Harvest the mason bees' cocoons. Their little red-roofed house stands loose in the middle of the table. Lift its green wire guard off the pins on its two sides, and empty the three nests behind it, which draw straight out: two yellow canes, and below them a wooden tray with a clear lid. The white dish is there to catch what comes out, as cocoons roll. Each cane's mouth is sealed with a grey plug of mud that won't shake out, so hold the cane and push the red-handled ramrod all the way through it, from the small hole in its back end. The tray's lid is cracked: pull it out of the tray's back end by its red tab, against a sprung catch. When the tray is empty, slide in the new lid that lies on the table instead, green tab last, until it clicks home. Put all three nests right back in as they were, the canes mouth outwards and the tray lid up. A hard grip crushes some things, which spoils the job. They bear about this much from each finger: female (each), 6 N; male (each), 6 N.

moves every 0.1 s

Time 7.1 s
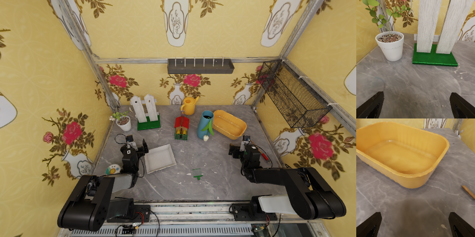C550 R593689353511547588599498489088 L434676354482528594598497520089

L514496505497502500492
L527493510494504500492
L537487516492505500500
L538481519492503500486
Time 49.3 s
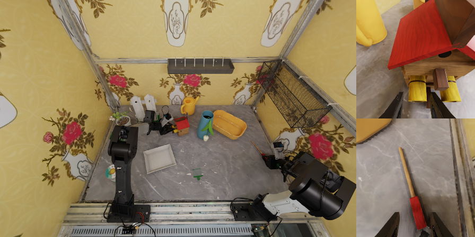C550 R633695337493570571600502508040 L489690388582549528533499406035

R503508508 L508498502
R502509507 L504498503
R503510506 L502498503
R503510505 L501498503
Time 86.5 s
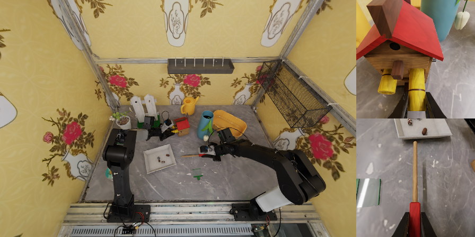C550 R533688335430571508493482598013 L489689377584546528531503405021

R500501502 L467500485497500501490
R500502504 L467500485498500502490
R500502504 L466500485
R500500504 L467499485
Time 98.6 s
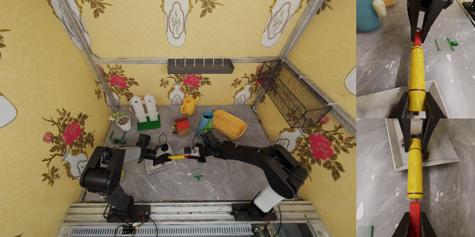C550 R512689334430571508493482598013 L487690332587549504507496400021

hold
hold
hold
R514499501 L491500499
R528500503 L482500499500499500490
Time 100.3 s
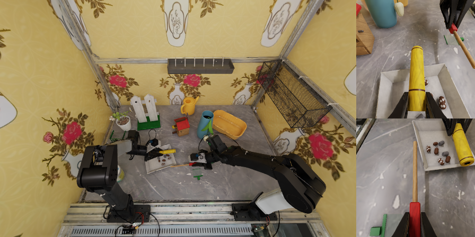C550 R517686321426567497486490598013 L474686338587548510513498401021

R466506474491499501490 L501489549497491493490
R466510478492500497490 L500496551499492496490
R465508482494501495490 L499500552501493499490
R463504486496501495490 L498504552502494501490
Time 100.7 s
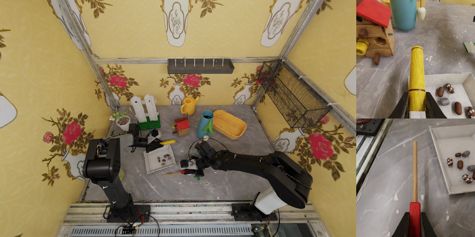C550 R504689310428568486480500598013 L474684354587546518522496402021

R475502494498502497490 L498504537501496501490
R485508497499503496490 L499506534502495502490
R492512499500503496490 L500508530501494502490
R492514499501503496490 L500509533502494502490
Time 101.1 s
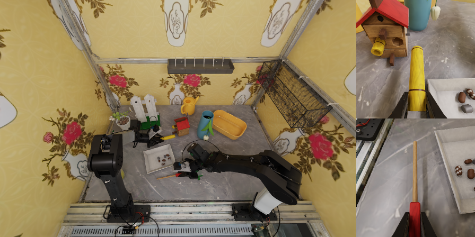C550 R498692307431570484481503598013 L474686363585547522526497403021

R491511498501502497490 L500508533502494502490
R492508499 L499506530503495502490
R493505502502501499490 L499504525503496501490
R495505503 L499503518502497501490
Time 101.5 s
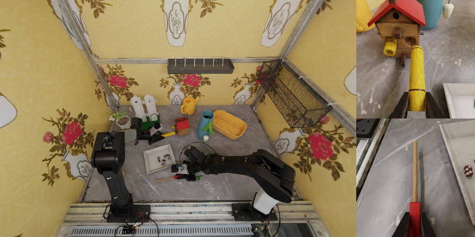C550 R496695306432572484481503598013 L474687369584548525530499404021

R497507503 L499503513502498501490
R499508503 L499503510
R500508502 L499502510
R501509501 L499502509
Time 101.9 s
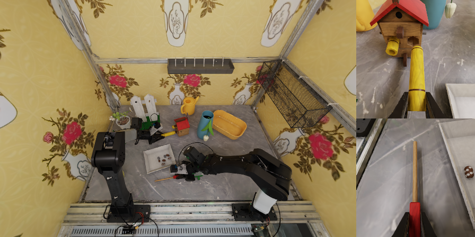C550 R495697307432572485481503598013 L474688370583549526530499405021

R502510501 L499502509
R503509500 L499502508
R504508499 L500502505
R505506498 L500500502
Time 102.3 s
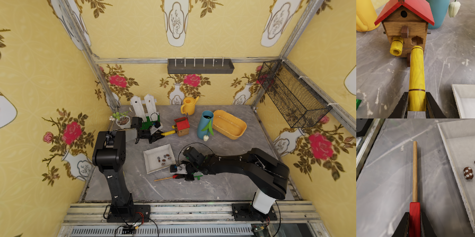C550 R494697307431571486481502598013 L474688372583549527531500405021

R505506498
R505505498
R503503499
R502501499
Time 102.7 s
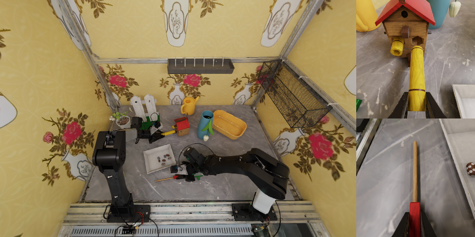C550 R495699307432572486482502598013 L473688372583549527531501405021

hold
hold
hold
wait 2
R499499500500500500517 L504500501
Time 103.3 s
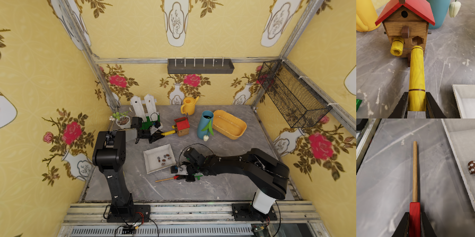C550 R496699307432572486482502598014 L474688372583549527531501405021

R499499500500500500517 L508500503
R499499500500500500514 L511500504500499500490
R500499501 L512500506
L509501506
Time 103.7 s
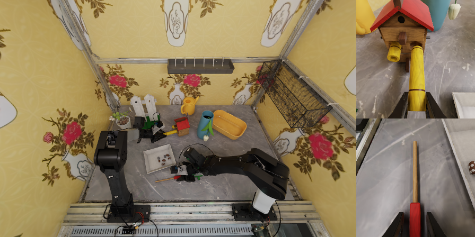C550 R496699306433572486482502598029 L477688372583549527531501405021

L505501506
L502502504
L500502504
R504490502 L499503503
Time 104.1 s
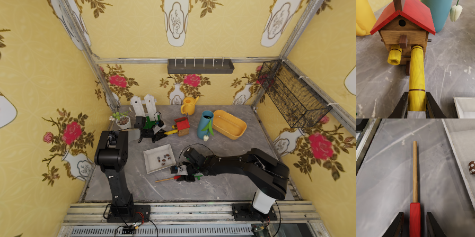C550 R496699306433572486482502598029 L478688373583549528531501405021

R508484503 L499503502
R508481503 L499503502
R507477504 L499503502
R506479503 L499502502
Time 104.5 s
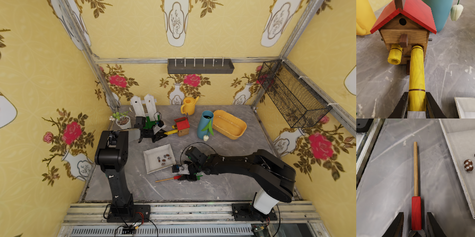C550 R498696307433573486483503598029 L478688373583549528532500405021

R505481502
R504482501
R503482501
R503482501
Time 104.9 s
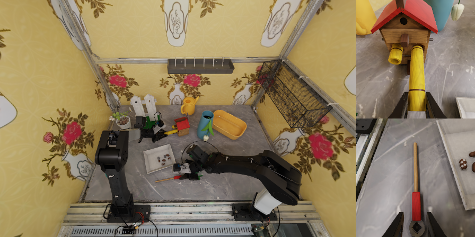C550 R500693307434574486483503598029 L478688374583549528532501405021

R503482502
R502482501500499503500
R500485501500499503500
R499488500500498503500
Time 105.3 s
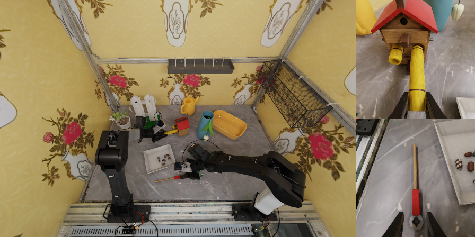C550 R501691307434574487483503599029 L478688374583549528532501405021

R498490500500498503500
R498490500500498503500
R498490500500499503500
R498490501500499503500
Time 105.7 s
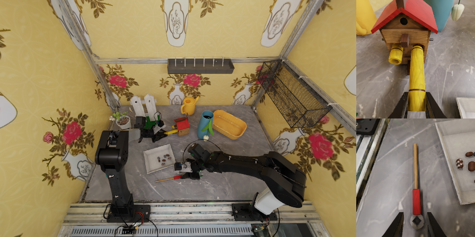C550 R501690307434574486483503598029 L478688374583549528532501405021

R497490501500499503500
R498493501
R499497500
hold
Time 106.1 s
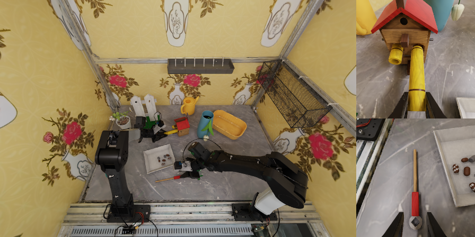C550 R500688308432572486482502598029 L478688374583549528532501405021

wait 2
L503500498
L506500497499501500490
L506500497
L507501499
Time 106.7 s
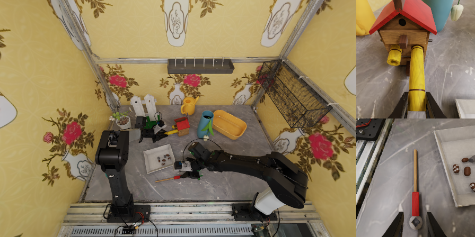C550 R501688308432572486482502598029 L479688374583549528531500405021

L507501501
L506500503
L507500503500499501490
L506500502
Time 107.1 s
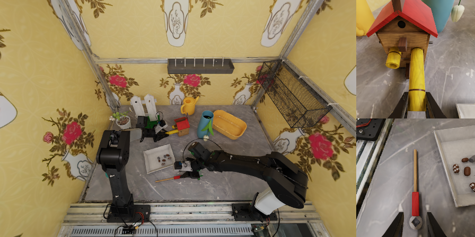C550 R501688308432572486482502598029 L481688374583549527531500405021

L504500501
hold
hold
hold
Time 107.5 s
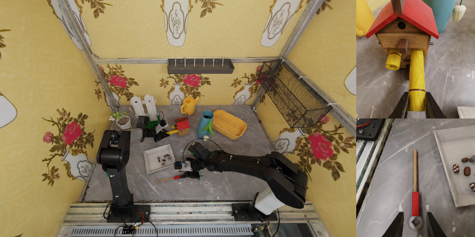C550 R501688308432572486482502598029 L481688374582550528532500405021

hold
hold
hold
hold
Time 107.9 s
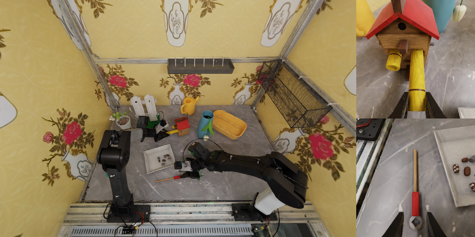C550 R501688308432572486482502598029 L482688375582550528532500405021

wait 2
L506500501
L513500503
L518500505
L520500507
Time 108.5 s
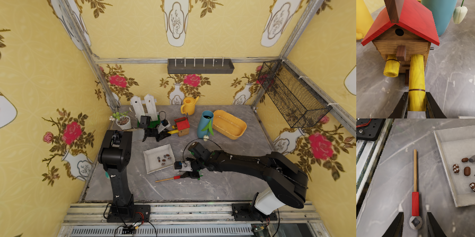C550 R501688308432572486482502598029 L484688375582550528532501405021

L520500508
L519500508
L515500507
L512500506
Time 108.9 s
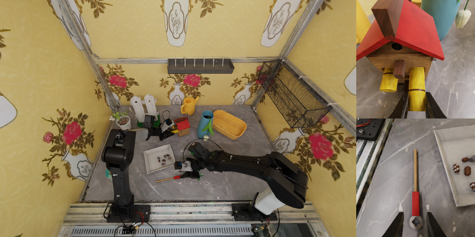C550 R501688307432572486482503598029 L490688377582550528532501405021

L511500505
L511500505
L511500506
L511500505
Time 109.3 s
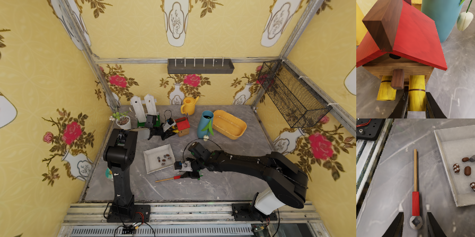C550 R501688307432572486482503598029 L493688378582550528533500405021

L510500505
L507500504
L505500503
L503500502
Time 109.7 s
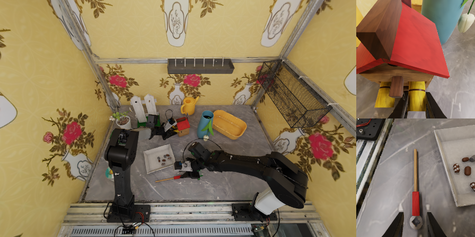C550 R501688307432572486482503598029 L494688378582551528533500406021

L503500502
L503500502
L503500502
L502500502
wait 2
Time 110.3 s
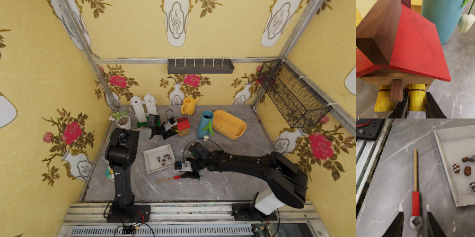C550 R501688307432572486482503598029 L495688379582550528532500405021

hold
L500500501500500499515
L500500501500500499515
L499500500500500500514
hold
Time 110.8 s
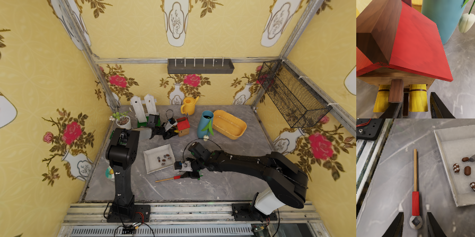C550 R501688307432572486482503598029 L495689379582550528532500405035

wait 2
L493494496
L486491492
L476487488
L466483485500500499500
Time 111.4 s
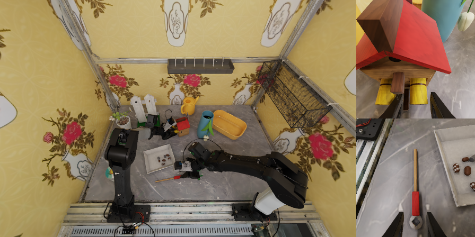C550 R501688308432572486482503598029 L492689378582550528532499405035

L466496490501500498500
L473512495502501497500
L482525497501503497500
L489532498500503497500
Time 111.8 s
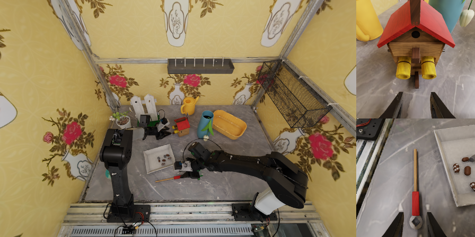C550 R501688308432572486482503598029 L483690379583548530534501406035

L492533499499503497500
L494526501501502497500
L496516502502502498500
L501507503503501498500
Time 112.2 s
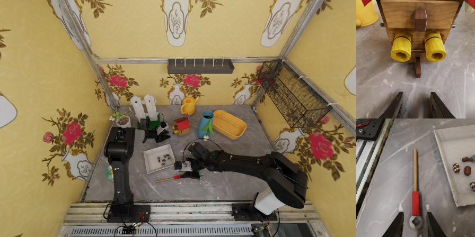C550 R501688308432572486482503598029 L482699379584547528532498405035

L505501503503501499500
L507498504
L509499503
L510501502
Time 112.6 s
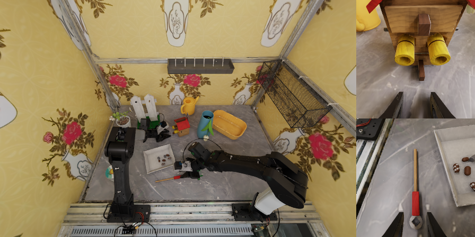C550 R501688308432572486482503598029 L483698381584545529532501405035

L511502501
L508503501
L504504501
L501504501
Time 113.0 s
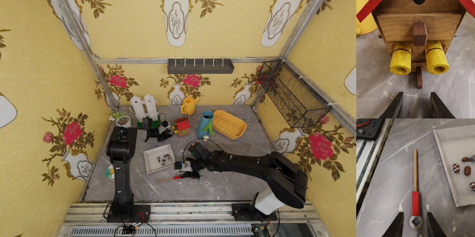C550 R501688308432572486482503598029 L485697381585544528531501405035

L500504501
L500505500
L500505500
L500504500
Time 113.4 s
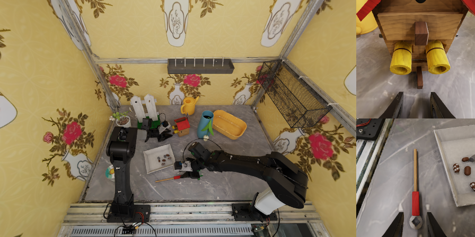C550 R501688308432572486482503598029 L485698381585544529531501405035

L500503500
L500502500
hold
hold
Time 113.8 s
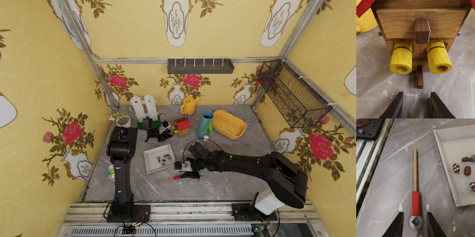C550 R501688308432572486482503598029 L486698381584545529532501405035

hold
L502502498499499500500
L505502497499498499500
L504503497
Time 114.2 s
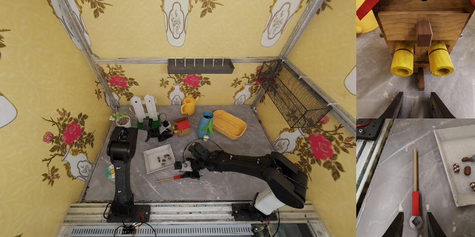C550 R501688308432572486482503598029 L486698381584545530533501406035

L502504495
L502503499
L504503502
L507503503
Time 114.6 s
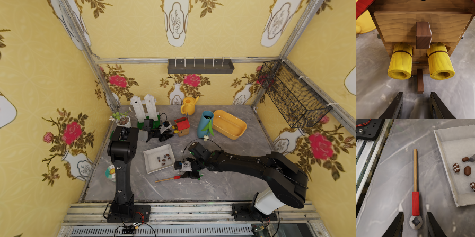C550 R501688308432572486482503598029 L488699381584545530534500406035

L509502504
L508499505
L508499503
L507499502
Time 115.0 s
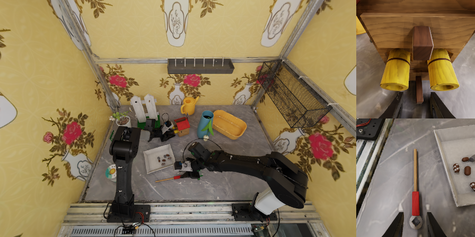C550 R501688308432572486482503598029 L490699382584545530533500406035

L508499501
L506499501
L503499501
hold
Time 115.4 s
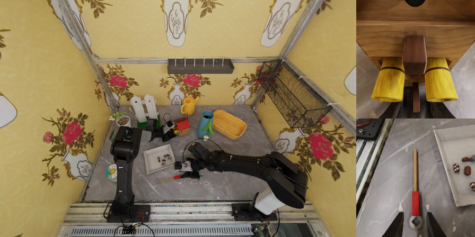C550 R501688308432572486482503598029 L493699382584545529533499406035

L499499502
hold
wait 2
R497498514 L499500501500500500465
R495496529500500502500 L499500501500500500465
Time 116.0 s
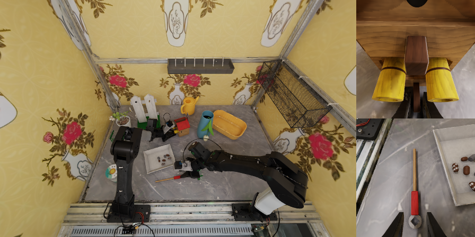C550 R501688310432572487483502599029 L492699382584545530534500406012

R492494541 L499500501500500500485
R492493543499498503500 L500499499500500500494
R494494539498496503500 L501499499500500500494
R497495536497495503500 L500499499500500500494
